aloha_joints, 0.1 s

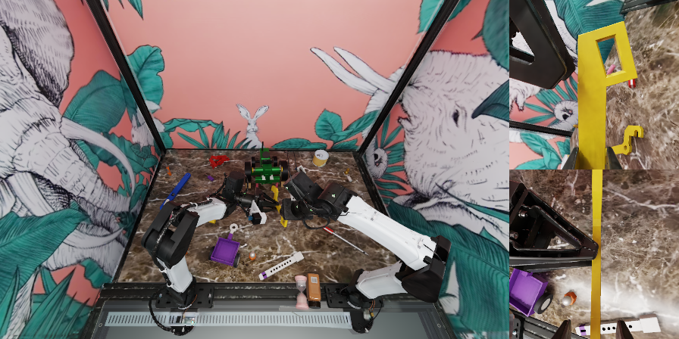R joints 49 82 81 -62 3 44, 229 -53 217, 32 31 -89, 12 -95 -28, 32. L joints -28 100 53 20 66 91, 280 -23 172, -12 -98 -18, -39 21 -89, 18. Camera -118 71 880, 63 -2 -77, 0 -100 2
[-0.495, 1.737, 0.917, 0.348, 1.147, 1.588, 0.20, 0.861, 1.436, 1.420, -1.088, 0.054, 0.765, 0.35]

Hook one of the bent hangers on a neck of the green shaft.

[-0.495, 1.738, 0.914, 0.344, 1.146, 1.588, 0.00, 0.859, 1.438, 1.398, -1.062, 0.052, 0.763, 0.35]
